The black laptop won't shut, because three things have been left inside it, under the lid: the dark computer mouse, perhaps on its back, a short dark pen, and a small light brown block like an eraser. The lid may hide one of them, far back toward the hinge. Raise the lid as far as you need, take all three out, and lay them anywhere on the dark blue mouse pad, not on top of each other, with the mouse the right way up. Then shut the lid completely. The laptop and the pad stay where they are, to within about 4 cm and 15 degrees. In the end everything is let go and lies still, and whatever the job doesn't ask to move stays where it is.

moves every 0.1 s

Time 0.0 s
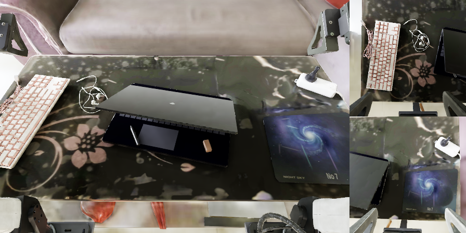C551 R576564338498588547600502501094 L414564338499589546600501499094

R495507497503495501500 L508504498503505503500
R489514495505490502500 L516507496506511506500
R484518492509485503500 L528511493511519512500
R481512494514482503500 L535507494517524516500
R479508497517480504500 L538505496522528519500
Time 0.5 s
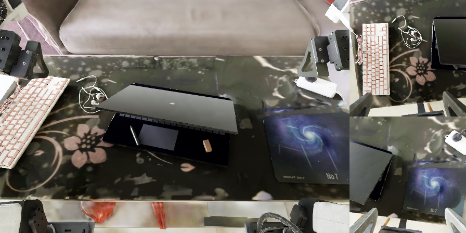C551 R573574333490588547599505511094 L425572333502587549597509479094

R478508499518478504500 L537505500524528520500
R477509501518478504500 L537505502525528520500
R476509500518477504500 L537504504525528520500
R476508500518477505500 L537503505526528519500
R476508500518477505500 L537502505526527519500
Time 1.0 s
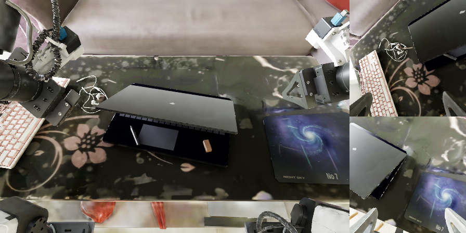C551 R566584329475581553594507534094 L443581328510576565575537445094

R476508499518477505500 L538502504526527518500
R475509498518477505500 L540501503527527518500
R475508497518477505500 L540500503527526517500
R475508497519477505500 L541499502527526516500
R477505497518479505500 L542498503527526515500
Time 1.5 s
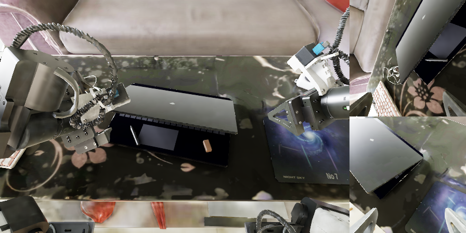C551 R559593326458573554583507555094 L460591324524564573534565432094

R479502498517481505500 L543498502527527514500
R484495501514486504500 L544498502526528513500
R489491502511490503500 L546497502526528513500
R492488502509493502500 L549498506526529513500
R493489501507495503500 L551500509525530513500
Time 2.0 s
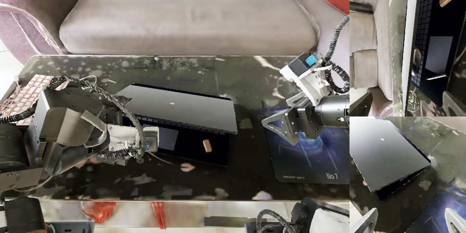C551 R556595326451568555576503565094 L476598322540553575493583445094

R494490501506496503500 L546501513522527511500
R494490501506497503500 L544497514520527508500
R495490501506497503500 L538493520516519502500
R495491501506497503500 L533493527512512497500
R494491501505497503500 L528496532509507495500
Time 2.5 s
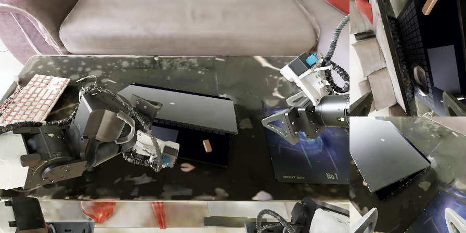C551 R556595326451568555576502565094 L488606327549552570468586459094

R494491500505497503500 L525496534508505493500
R494491500505497503500 L524483534508504492500
R494491500505497503500 L524470534508504491500
R494491500505497503500 L523451532508504491500
R494491500505497503500 L520442530508503491500
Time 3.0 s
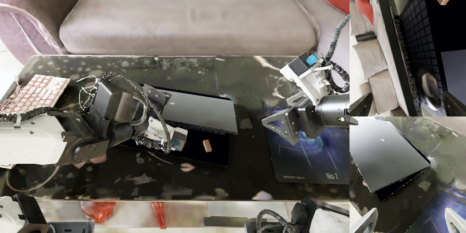C551 R556595326451568555576502565094 L494606339551549571469587462094

R494491500505497503500 L517440531506503493500
R495492500504497502500 L513447532502503497500
R497495500503498502500 L514440542503502497500
R498497501 L516425553508501494500
R499498501 L518420561512500492500
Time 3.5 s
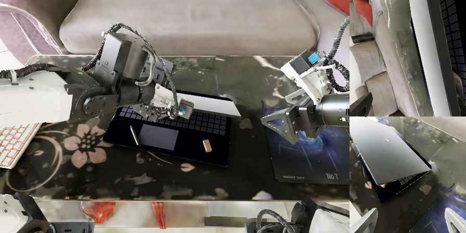C551 R555593326448564556574502567094 L497595350551556565467583455095

L518426565513501492500
L519433568513501493500
L519435573514501492500
L519439577515500492500
L518446578515500492500
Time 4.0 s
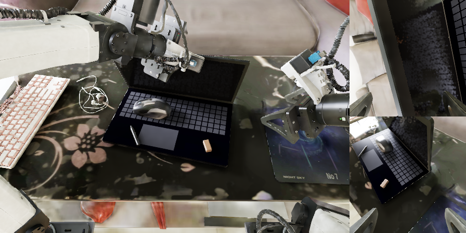C551 R555593326448564556574501567094 L503584372552556564467583454095

L518457576514500492500
L517466574513501493500
L516475571513501494500
L516482569512502494500
L513486558511501495500
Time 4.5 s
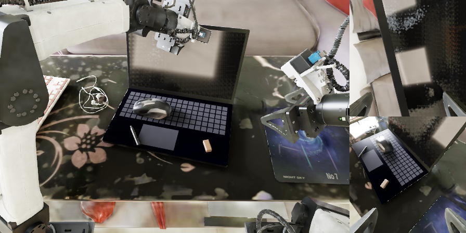C551 R555593326448564556574501567094 L510583397553552567470586458095

L509491549509501496500
L500485524508501497500
L494479505507501497500
L488471488506501497500
L483464478506501497500
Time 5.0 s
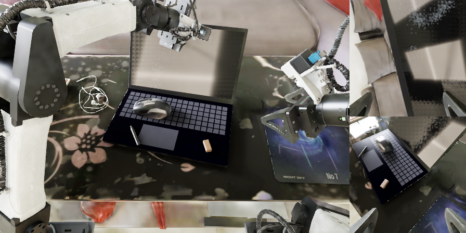C551 R555593326448564556574501567094 L510585401553551567469586459095

L483453476507501496500
L485446479509500495500
L490456487508500496500
L494472494505500497500
L496484499504500498500
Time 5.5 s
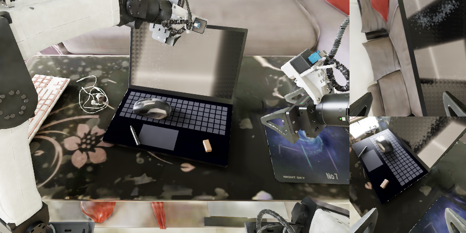C551 R555593326448564557574501567094 L507575395554547569471588463095

L497487500503500499500
L497487500503500499500
L497487500503500499500
L497487500503500499500
L497487500503500499500
L497487500503500499500
L497488500503500498500
L497488500503500498500
L498489500
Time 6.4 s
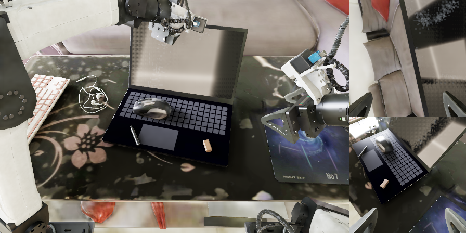C551 R555593326448564557574501567094 L506574395554546570471589463095

L499492500
L499493500
L499494500
L499494500
L499494500
L499494500
L499494500
L500494500
L499494500
L499494500
L499494500
L499494500
L499494500
L500495500
L501496500
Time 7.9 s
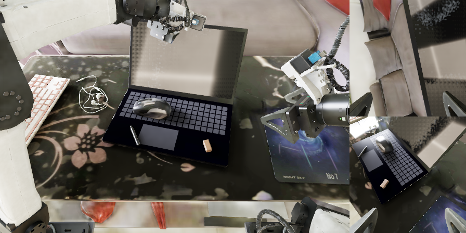C551 R555593326448564557574501567094 L505572395554545571472589464095

L502498500
hold
hold
R488504505499496497500 L493502501495501495500
R476508511497493494500 L484504501490501490500
R459514520495489490500 L471508502482501483500
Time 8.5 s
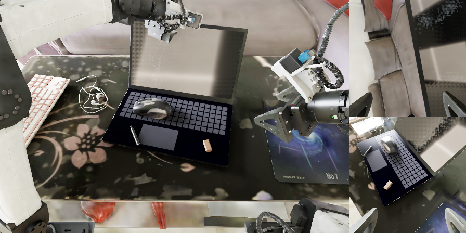C551 R548593326444565552568500574094 L502572396557545569476589461095

R454520529492489486500 L463512501476501478500
R451522538492490483500 L462515498470502474500
R451517545495491481500 L463518494467503472500
R450513549499491481500 L466521490464505470500
R448510549501490482500 L467525488462506469500
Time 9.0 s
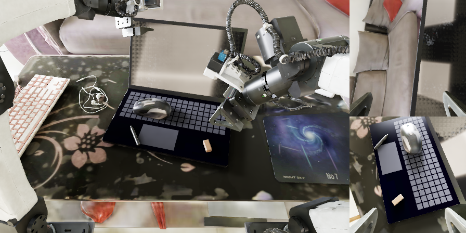C551 R523603336446581525545502589094 L481573400568542560504579439095

R446513547499489482500 L468528488460506469500
R445517544498488481500 L468532490459507469500
R445519539496486481500 L469539492457507469500
R447523532494485479500 L468541494456507468500
R456526524493485479500 L468535495457507468500
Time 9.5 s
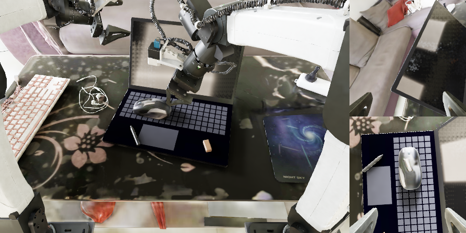C551 R498607353454588514528499596094 L465578400582535546525550417095

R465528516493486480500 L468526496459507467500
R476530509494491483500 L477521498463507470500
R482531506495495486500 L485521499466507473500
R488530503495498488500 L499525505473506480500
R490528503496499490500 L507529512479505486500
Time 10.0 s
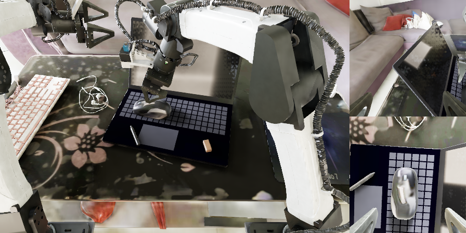C551 R481614362462592506516500599094 L452584402592521534532510406095

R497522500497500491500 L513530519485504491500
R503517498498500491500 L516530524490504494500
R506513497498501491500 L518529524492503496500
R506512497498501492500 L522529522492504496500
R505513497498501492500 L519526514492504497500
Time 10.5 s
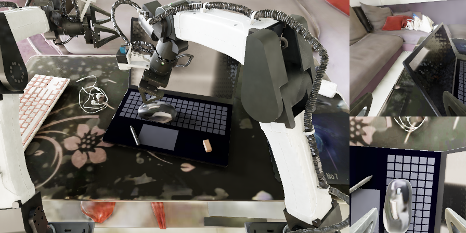C551 R480615363463593506515500599094 L455589411593518532532505405095

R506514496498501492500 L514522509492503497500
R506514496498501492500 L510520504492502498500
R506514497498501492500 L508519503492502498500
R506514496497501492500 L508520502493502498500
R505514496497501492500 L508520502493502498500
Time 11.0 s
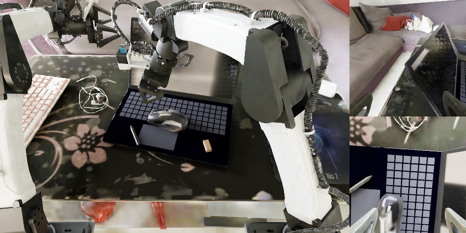C551 R480615363463593506515500599094 L456589412593518532531505405095

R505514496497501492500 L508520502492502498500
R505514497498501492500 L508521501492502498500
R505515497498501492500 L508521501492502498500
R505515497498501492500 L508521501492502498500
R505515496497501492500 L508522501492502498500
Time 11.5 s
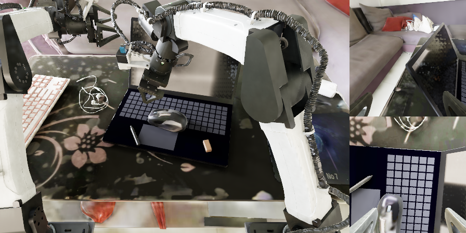C551 R480615363463593506515500599094 L456589412593518532531506405095

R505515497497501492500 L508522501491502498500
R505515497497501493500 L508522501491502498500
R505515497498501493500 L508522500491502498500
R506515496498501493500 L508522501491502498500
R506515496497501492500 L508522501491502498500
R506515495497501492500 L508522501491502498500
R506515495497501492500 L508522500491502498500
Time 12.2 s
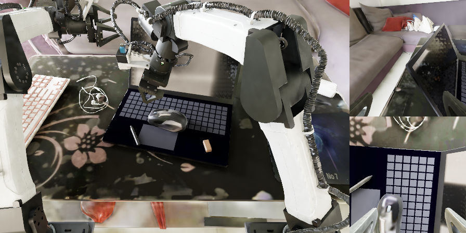C551 R480615363463593506515500599094 L456589412593518532532505405095

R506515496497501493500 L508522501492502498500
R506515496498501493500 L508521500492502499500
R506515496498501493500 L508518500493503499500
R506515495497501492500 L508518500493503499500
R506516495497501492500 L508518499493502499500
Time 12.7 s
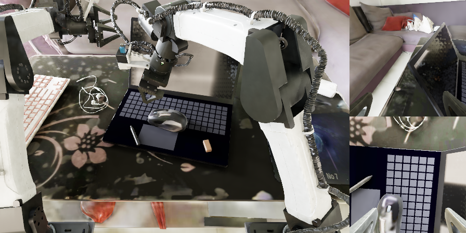C551 R480615363463593506515500599094 L456590413593518532532504405095

R506515495497501492500 L508518498493502499500
R506515496497501492500 L508518498493502499500
R513516488497503491500 L508518498493502499500
R521516480497505490500 L508518498493502499500
R530515470497507489500 L508518498493502499500
R532501470501508491500 L508518498493502499500
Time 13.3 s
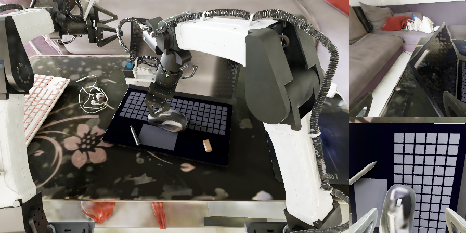C551 R487623354471596498519507598094 L456590413593518532532504405095

R525492478505508494500 L508518498493502499500
R521496484506508495500 L507517498494502499500
R513511494505507495500 L504514498494502499500
R508523499504505495500 L501507498496501499500
R503527505505503496500
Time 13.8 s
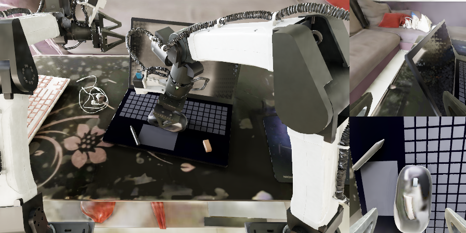C551 R493625347474596501525506597094 L458595412594519529530498405095

R501528506505502497500 L499497499
R500526506504501497500 L499497499
R500524505503501496500 L499497499
R501524504503501496500 L499497499
R503528502501501495500 L499497499
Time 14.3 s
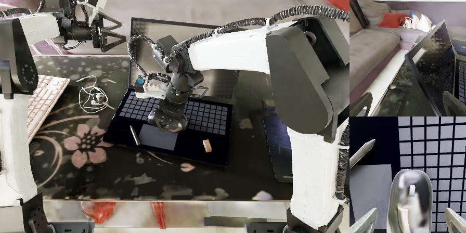C551 R492629349471596505526503597094 L458595412594519529530498405095

R504531500500501494500 L499497499
R504531501500501494500 L499497499
R504525500500501494488 L499497500
R505521500500501494488 L499498500
R504519498499501494481 L499498500
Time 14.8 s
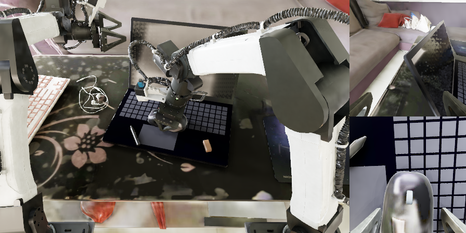C551 R492633350471595507526501597080 L458595412594519529530497405095

R505517496498501494486
R505515496498501493460 L499498500
R506512497498501493460
R506504497498501493460
R506495497498501493460
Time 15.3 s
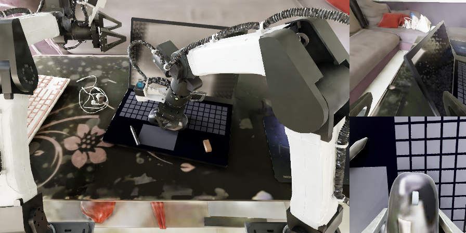C551 R492633349471595507526501597064 L458595412594519529530497405095

R506481498498501493460
R505467499499501494490
R505462499500501495490
R507462497500501494490
R508471495500501494490
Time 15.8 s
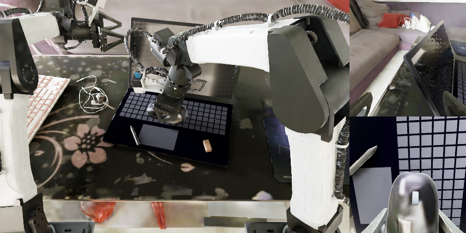C551 R491625350472596505526502597064 L458595412594519528529497404095

R508477496500501495490
R507484496501501495490
R507487497501501496490
R505486499502501496490
R504486499502501497490
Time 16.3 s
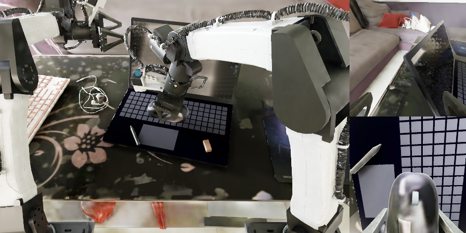C551 R492623349473596503526504597064 L458595412594519528529497404095

R504486500502501497490
R504486500503501497490
R504486500503501497490
R504486500503501497490
R504486500503501497490
R504486500503501497490
R503487500502501497490
R502491501
R502497500
